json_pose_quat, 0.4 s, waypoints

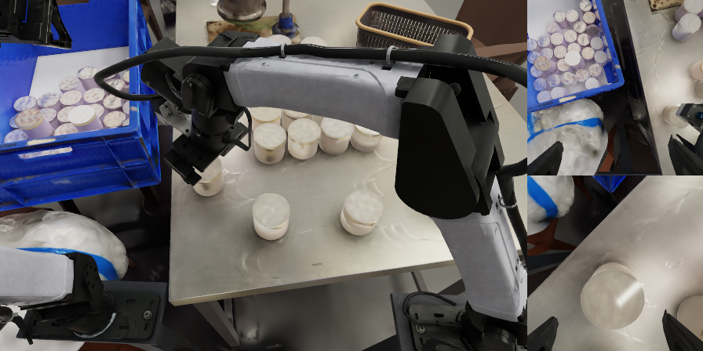R 250 143 89, 17 26 -95, 83 -55 0, 91. L 276 343 313, 51 1 -86, -1 -100 -2, 92. Camera -95 9 565, 55 5 -83, 5 -100 -3
{"right": {"position": [0.250, 0.143, 0.089], "rotation": [0.074, -0.870, -0.467, -0.138], "gripper": 0.091}, "left": {"position": [0.276, 0.343, 0.313], "rotation": [0.007, -0.965, 0.007, -0.262], "gripper": 0.092}}

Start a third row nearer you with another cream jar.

{"right": {"position": [0.250, 0.139, 0.028], "rotation": [0.064, -0.873, -0.467, -0.126], "gripper": 0.092}, "left": {"rotation": [0.007, -0.965, 0.007, -0.263]}}
